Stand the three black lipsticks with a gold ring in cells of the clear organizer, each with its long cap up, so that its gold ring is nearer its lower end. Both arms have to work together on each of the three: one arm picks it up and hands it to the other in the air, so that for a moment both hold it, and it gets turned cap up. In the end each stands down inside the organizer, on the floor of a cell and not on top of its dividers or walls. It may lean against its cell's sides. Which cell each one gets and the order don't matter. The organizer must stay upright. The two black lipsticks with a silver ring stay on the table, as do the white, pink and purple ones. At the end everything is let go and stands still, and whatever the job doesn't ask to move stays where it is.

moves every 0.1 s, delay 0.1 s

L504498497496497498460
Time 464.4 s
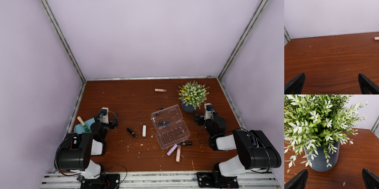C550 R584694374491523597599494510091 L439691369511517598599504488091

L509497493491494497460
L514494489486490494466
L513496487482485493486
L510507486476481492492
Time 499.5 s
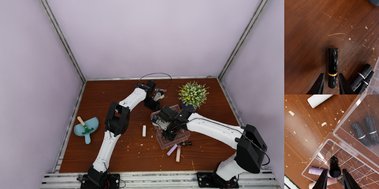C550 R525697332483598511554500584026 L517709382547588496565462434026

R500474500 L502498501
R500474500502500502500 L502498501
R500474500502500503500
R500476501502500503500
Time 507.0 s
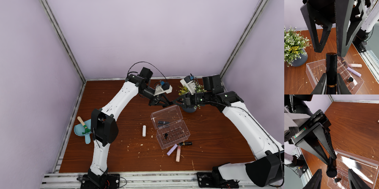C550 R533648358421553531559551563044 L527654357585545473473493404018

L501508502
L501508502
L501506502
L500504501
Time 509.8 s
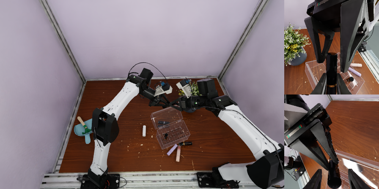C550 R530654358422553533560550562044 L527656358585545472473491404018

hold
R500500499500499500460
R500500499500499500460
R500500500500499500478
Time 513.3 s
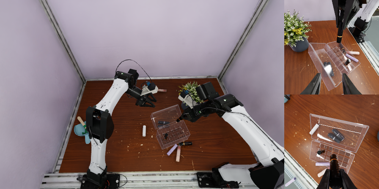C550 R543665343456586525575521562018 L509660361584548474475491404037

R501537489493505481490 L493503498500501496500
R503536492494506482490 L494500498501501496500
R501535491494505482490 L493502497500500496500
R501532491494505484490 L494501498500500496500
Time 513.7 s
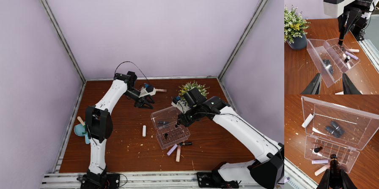C550 R540673340469593522578511562018 L507663361583548473474491404037

R504528494495505487490 L495498499501500496500
R506524494496505490490 L497496499501501496500
R506522494496504492490 L497496499501501496500
R505521494497503493490 L497496498500500496500
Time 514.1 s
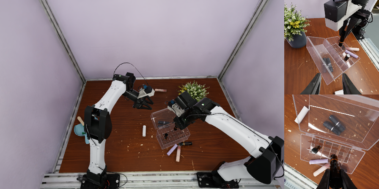C550 R539678339478596520579505561018 L506664361583548473474492404037

R503520495497503494490 L497497498499500497500
R503520495497503494490 L497497498499500497500
R502519496497502494490 L498496498499500497500
R504516496497502495490 L498496498499500497500
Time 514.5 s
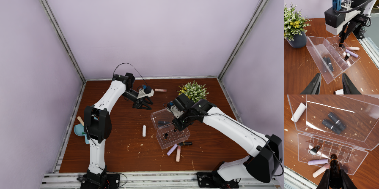C550 R538681339481596520580503560018 L505664361584548473474492404037

R505514496497502496490 L498496498499500497500
R506512495498502496490 L498496497498500497500
R506512495498502496490 L499496497498500497500
R506511495497502496490 L499497497
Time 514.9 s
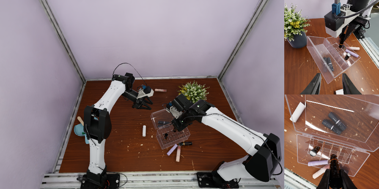C550 R538682339482596520580503560018 L505664361584547473474493404037

R506510495497502496490 L500497498
R505508495498501497490 L500497498
R504507496498501497490
R503505497
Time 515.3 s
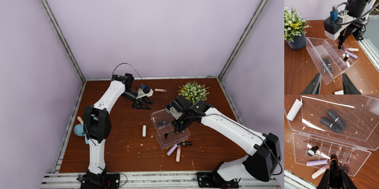C550 R539684338484597519581502559018 L505663360585545473473492404037

R501502499
hold
hold
hold
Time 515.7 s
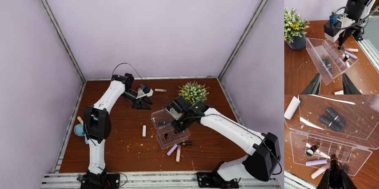C550 R539685338485597518581501558018 L505663360585545473473492404037

hold
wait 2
R500502500
R499505501
R499507501
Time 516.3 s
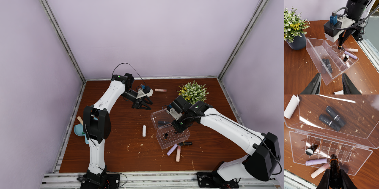C550 R539685338486597518581501558018 L505663360585545473473492404037

R498508502
R497508503
R497506504
R496507505
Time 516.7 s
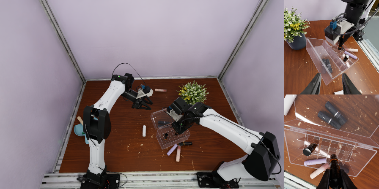C550 R540688337487598516581501558018 L505663360585545473473492404037

R496507505
R497506505
R496506505
R496506506503500502490
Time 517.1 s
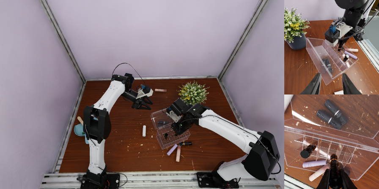C550 R540690337487598516581501558018 L505663360585545473473492404037

R495507506503500502490
R496508505502500502490
R496507505502500502490
R500500500500500500490
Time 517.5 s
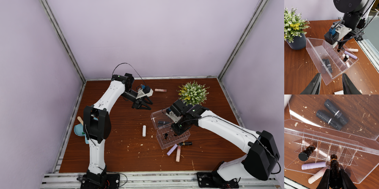C550 R540692337487598517581501558018 L505663360585545473473492404037

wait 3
R500496500
R500492500
R500487500
R500482501
R498480502
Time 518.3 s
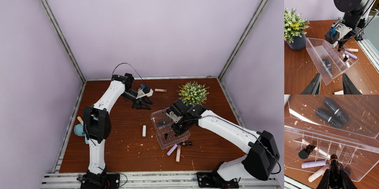C550 R540691337488598516581501558018 L505663360585545473473492404037

R498483502
R499488501
R499491501
R498492502
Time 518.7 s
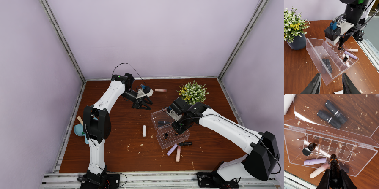C550 R540688337488598515581501558018 L505663360585545473473492404037

R497493503
R497492504
R497494504
R499496502
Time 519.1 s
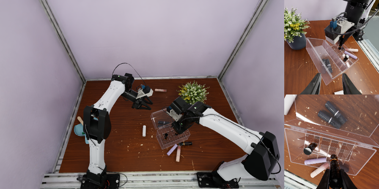C550 R540687337487598516581501558018 L505663360585545473473492404037

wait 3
R498501503501500501490
R497503505502500502490
R497503505
R498503504
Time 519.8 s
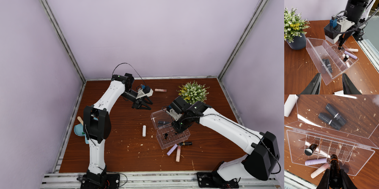C550 R539686338487598517581501558018 L504663360585545473473492404037

R499504502
R500504501
R500504501
R500504500
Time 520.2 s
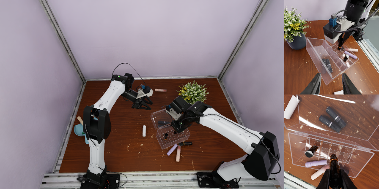C550 R539686338486597518581501558018 L504663360585545473473492404037

R501504500
R501503500
hold
hold
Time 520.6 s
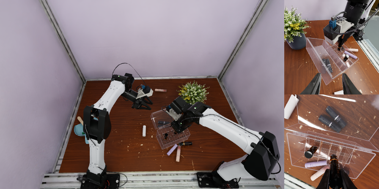C550 R539687338486597518581501558018 L504663360585545473473492404037

hold
R500503499
R501506499
R501505500
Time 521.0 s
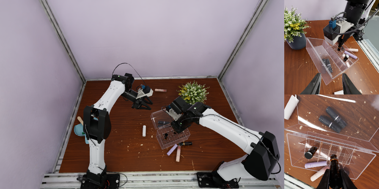C550 R539688338486597518581501558018 L504663360585545473473492404037

R500505501
R499505501
R500506501
R499506501
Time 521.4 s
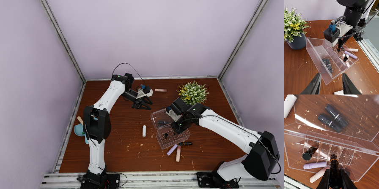C550 R539690338486597518581501558018 L504663360585545473473492404037

R498506503
R498507503501500501490
R498509502
R499510502
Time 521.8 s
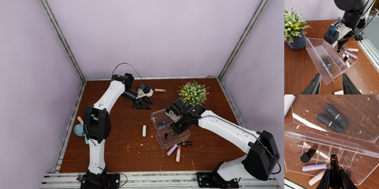C550 R539692338485597518581501558018 L504663360585545473473492404037

R499509502
R499509502
R499510502
R500510501
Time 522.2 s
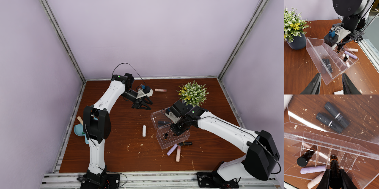C550 R539694338485597519581501558018 L504663360585545473473492404037

R499510501
R500510501
R499510502
R499511502
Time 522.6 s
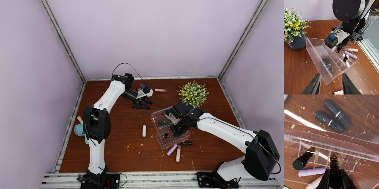C550 R539697338485597519581501558018 L504663360585545473473492404037

R499511502
R500512501
R500512501
R500512501
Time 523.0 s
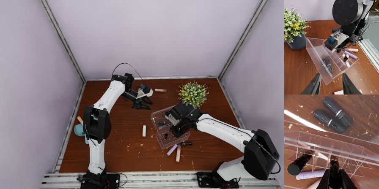C550 R539700338485597519581501558018 L504663360585545473473492404037

R500511502
R500509502
R500500500
hold
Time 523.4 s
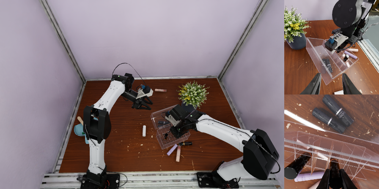C550 R539701338485597519581501558018 L504663360585545473473492404037

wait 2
R500500500500500500514 L500500500500500500488
R500500500500500500508 L500500501500500500488
R500500500500500500507 L500500500500500500493
hold
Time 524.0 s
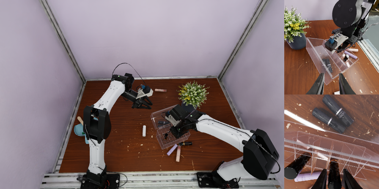C550 R539701338485597519581501558027 L504663360585545473473492404026

hold
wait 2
R502486497
R504471493
R503471494
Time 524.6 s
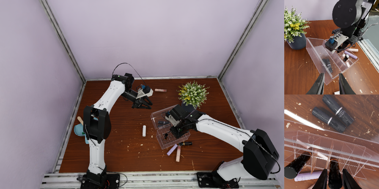C550 R539701337485597518581501558026 L504663360585545473473492404026

R508464490502498504500
R514463484502495507500
R516466481502494507500
R522465484503491510500 L508500492503498504500
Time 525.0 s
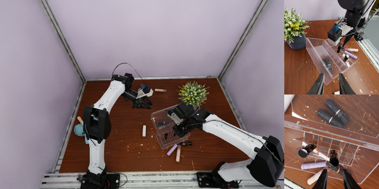C550 R542691335481596521580503559026 L504663360585545473473492404026

R526469486503487512500 L517500483505496508500
R523477488502488510500 L517499481506495508500
R520481492502485510500 L524496476509495510500
R518484497501483511500 L525501476510492511500
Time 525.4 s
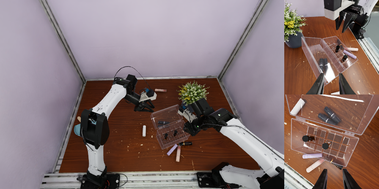C550 R550680334469592525577509564026 L508664354582552476476494403026

R519484502502483512500 L524508477509490513500
R517479508504482514500 L526511476510489514500
R512476512506480516500 L527511481512488514500
R510477514506481516500 L524513483512488513500
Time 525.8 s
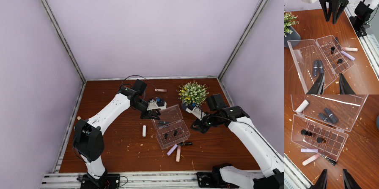C550 R559677338458588523570515570026 L516665343575564484480498402026

R510478514506480516500 L524515484512487513500
R509475514506480517500 L524517485513486514500
R509474513507481516500 L523516486513487513500
R505476507506483515500 L524517486513487513500
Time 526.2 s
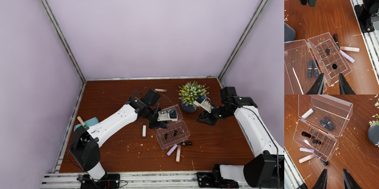C550 R567671346445581521559520579026 L524671333565576495485506401026

R502477501505485514500 L524518488514486513500
R501479498504487513500 L523518489513486512500
R498484496502491510500 L525523491513486513500
R494489494501494508500 L527528495513485513500
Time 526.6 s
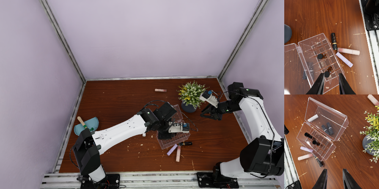C550 R571666350434573518546520586026 L533677323552585509491516402026

R492491493500496506500 L528527497513486513500
R493492495499497505500 L529526498513486512500
R494492495499498505500 L529525500514486512500
R495493496499499505500 L526525501513486512500
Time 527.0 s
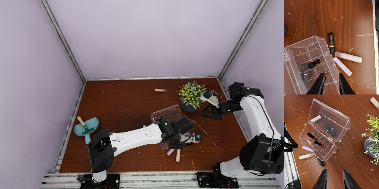C550 R570666349433572516543521588026 L542685319540590520495524403026

R496495497499499504500 L522529503513487513500
R498497498 L517529506512488512500
R499498500 L514526508512489511500
L510522508510491510500
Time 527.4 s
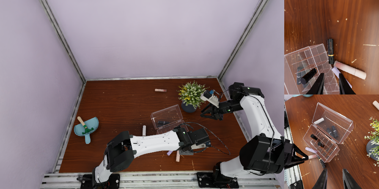C550 R569664348430570515541523588026 L550694318527591532499533406026

L507516507509493507500
L504514506507494506500
L502513506506495504500
L503513505505496503500
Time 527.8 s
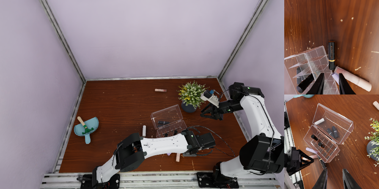C550 R569664348430570515541523588026 L553699320518591538502538408026

L503513504505497503500
L504513503505498503500
L505513503505498503500
L505513503504498503500
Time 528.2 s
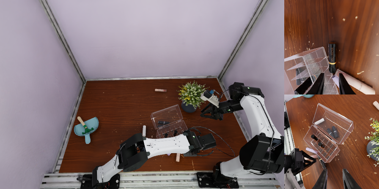C550 R569664348430570515541523588026 L554701321516590540502540408026

L504511503504498502500
L502508502504498502500
L501506502504498501500
L501506501504499501500
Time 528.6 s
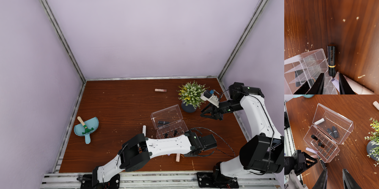C550 R569664348430570515541523588026 L554703321515590540502540409026

L501506501503499501500
L501506501503499501500
L502506500503499501500
L501505500
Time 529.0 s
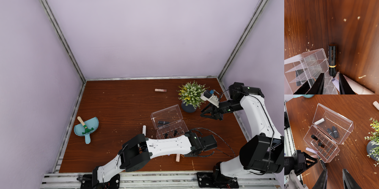C550 R569664348430570515541523588026 L554703321514590542503542409026

L501503501
hold
hold
hold
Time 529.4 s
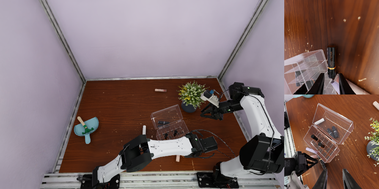C550 R569664348430570515541523588026 L555704321514589544503544410026

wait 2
L500504502
L500509504
L501515506499499501500
L500520508
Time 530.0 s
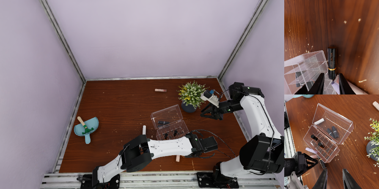C550 R569664348430570515541523588026 L556704321514589544503544410026

L500524510
L500522512
L501518511
L501516509
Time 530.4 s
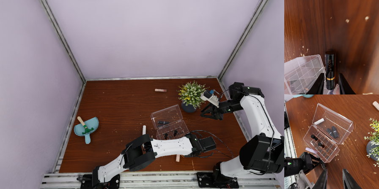C550 R569664348430570515541523588026 L556711324513589544504544410026

L501511506
L500508503
L499505502499501501474
L498505501499501501474
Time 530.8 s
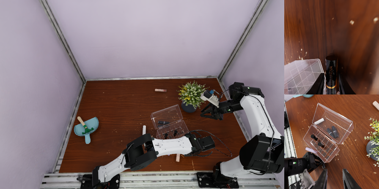C550 R569664348430570515541523588026 L557713325513589544505544410022

L498505501499501501483
L497505501499501501483
L497505501499501501483
L502497500
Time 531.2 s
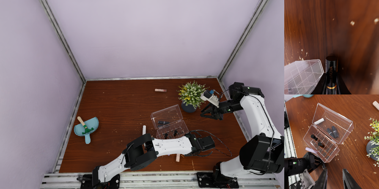C550 R569664348430570515541523588026 L557713325513589544505544410017

L507489498
L514476497
L520464496
L514469494
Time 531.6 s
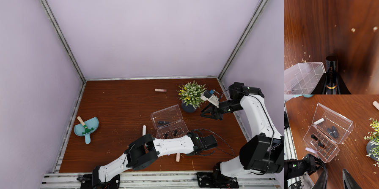C550 R569664348430570515541523588026 L560710326514589545505544410017

R493494499502498501500 L501469487501500499490
R486487499504496503500 L489471479503499498490
R480484499506492505518 L481463479507498493490
R474482498508489507518 L480442483511497484490
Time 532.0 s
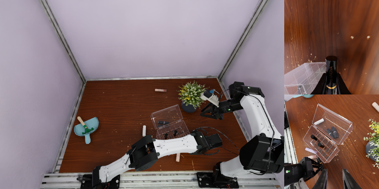C550 R568663349430570515541521589030 L561707324512589545503545411017

R474483497508489508510 L485430493513496478490
R473484497508488509500 L489428506515495474490
R473484497509487510500 L489436515516494474490
R473484498509487510500 L485449517515495477490
